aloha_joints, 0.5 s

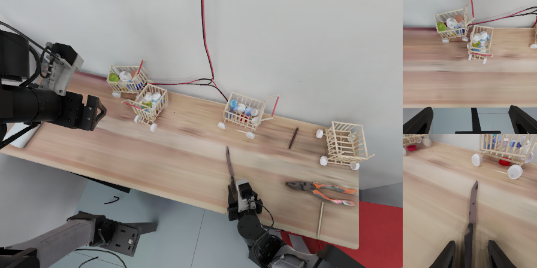R joints 61 105 16 60 30 14, 233 -52 23, 80 42 -44, 47 -88 2, 42. L joints 12 76 98 -85 7 10, 271 350 313, 47 -1 -88, 0 -100 2, 92. Camera 109 33 751, 35 9 -93, 25 -97 0
[0.208, 1.322, 1.717, -1.477, 0.123, 0.176, 1.00, 1.066, 1.831, 0.271, 1.046, 0.519, 0.250, 0.45]

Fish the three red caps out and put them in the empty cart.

[0.208, 1.322, 1.717, -1.477, 0.123, 0.176, 1.00, 1.068, 1.954, 0.264, 1.225, 0.534, 0.239, 0.44]
